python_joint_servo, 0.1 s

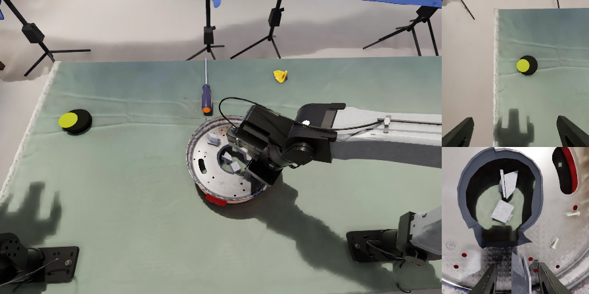R joints 61 103 73 -49 6 8, 196 -114 62, 18 11 -98, 78 -62 8, 46. L joints 13 78 99 -84 7 11, 282 467 301, 47 -2 -88, -1 -100 2, 92. Camera -9 12 589, 45 -5 -89, -5 -100 3
right.servo_j([1.056, 1.802, 1.276, -0.858, 0.101, 0.133])
right.gripper.move(0.046)
left.servo_j([0.225, 1.364, 1.728, -1.459, 0.124, 0.198])
left.gripper.move(0.092)

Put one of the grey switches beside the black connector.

right.servo_j([1.044, 1.787, 1.243, -0.859, 0.091, 0.133])
